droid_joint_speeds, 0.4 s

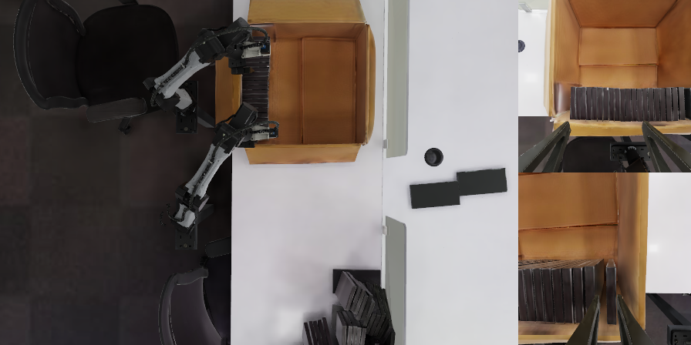R joints 57 120 129 -84 17 55, 286 113 224, 38 4 -92, -1 -100 -5, 24. L joints 35 84 106 -87 16 31, 271 362 316, 48 0 -88, 0 -100 0, 93. Camera 358 -8 1991, -4 -1 -100, 100 1 -4

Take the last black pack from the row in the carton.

[-0.06, -0.68, -0.55, 0.16, 0.35, -0.19, 0.75, 0.00, 0.00, 0.00, 0.00, 0.00, 0.00, 0.00]
